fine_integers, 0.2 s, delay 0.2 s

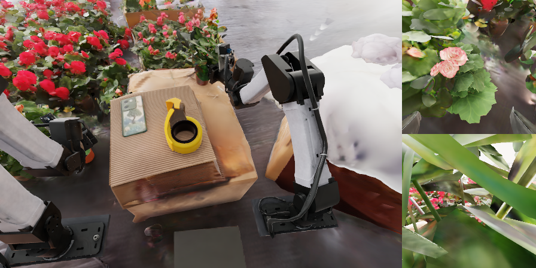R 588 -119 353, 80 60 9, 60 -80 0, 41. L 313 382 232, 66 49 -57, 61 -79 2, 90. Camera -77 -1 790, 57 -11 -82, -11 -99 5
58765,-11856,35260,-17609,-5838,-19221,4059,31303,38189,23189,-24226,-8413,-12740,8950

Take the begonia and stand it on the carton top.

58755,-11842,35267,-17583,-5851,-19233,3714,31199,38776,22754,-24095,-8391,-12337,9094
